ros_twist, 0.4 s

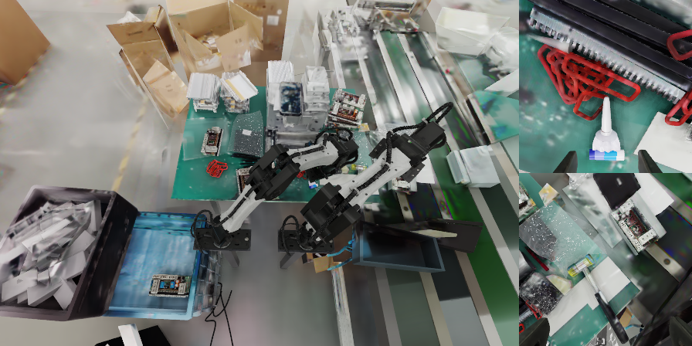R 215 -410 239, 41 -38 -83, -68 -74 0, 94. L 251 -193 53, 19 9 -98, 37 -93 -1, 46. Camera -185 36 905, 46 -1 -89, 2 -100 2

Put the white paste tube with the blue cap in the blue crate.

right_twist: {linear: {x: 0.000, y: 0.000, z: 0.000}, angular: {x: 0.00, y: 0.00, z: 0.00}}
right_gripper: {position: 0.094}
left_twist: {linear: {x: -0.013, y: 0.012, z: -0.073}, angular: {x: 0.05, y: 0.03, z: -0.01}}
left_gripper: {position: 0.046}
